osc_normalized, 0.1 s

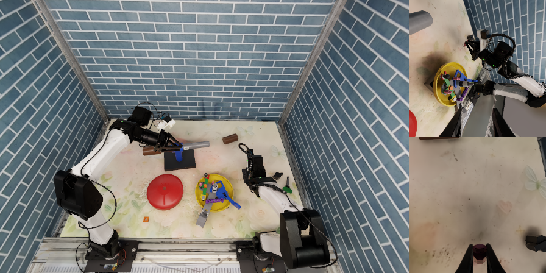R 334 -311 79, 65 -18 -74, 3 -96 27, 15. L 330 42 280, -8 -91 -40, -28 -36 89, 33. Camera -108 -59 899, 63 -1 -78, 0 -100 2

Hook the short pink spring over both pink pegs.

[0.029, 0.059, 0.033, 0.094, -0.075, -0.025, 1.00, -0.001, -0.021, 0.001, -0.017, 0.024, -0.014, 0.25]
